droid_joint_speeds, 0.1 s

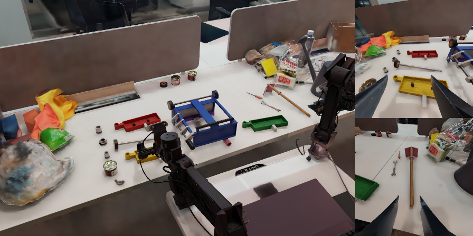R joints -69 83 34 -25 -61 -73, 223 -470 71, 84 18 -50, 21 -98 0, 40. L joints 8 2 0 -10 0 4, 239 338 120, 96 13 -24, 12 -99 -6, 88. Camera -663 619 930, 73 -32 -60, -40 -92 0

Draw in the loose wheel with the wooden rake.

[-0.03, 0.10, 0.04, -0.02, 0.00, -0.07, 0.55, 0.00, 0.00, 0.00, 0.00, 0.00, 0.00, 0.00]
